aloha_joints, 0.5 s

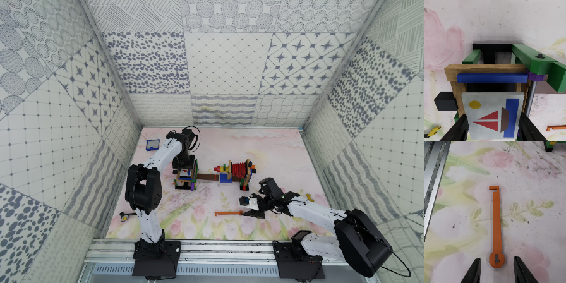R joints 30 74 26 -16 -38 -51, 163 -85 55, -1 71 -70, 100 2 0, 35. L joints -16 108 91 -71 -2 -15, 349 207 115, 0 0 -100, -3 -100 0, 55. Camera -95 65 906, 62 1 -78, 1 -100 0
[-0.285, 1.887, 1.590, -1.247, -0.029, -0.263, 0.63, 0.525, 1.292, 0.462, -0.274, -0.659, -0.895, 0.40]

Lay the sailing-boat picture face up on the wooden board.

[-0.277, 1.892, 1.576, -1.228, -0.025, -0.256, 0.16, 0.525, 1.292, 0.462, -0.274, -0.659, -0.895, 0.39]
